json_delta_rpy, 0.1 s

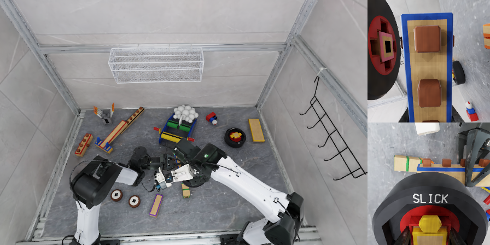R 232 -97 197, 28 4 -96, 92 25 28, 39. L 313 -48 122, 0 -100 -2, 25 2 -97, 31. Camera -67 -30 912, 61 -4 -79, -5 -100 2

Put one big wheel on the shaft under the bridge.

{"right": {"position": {"x": 0.3, "y": 0.3, "z": -0.9}, "grip": 0.00}, "left": {"grip": 0.00}}
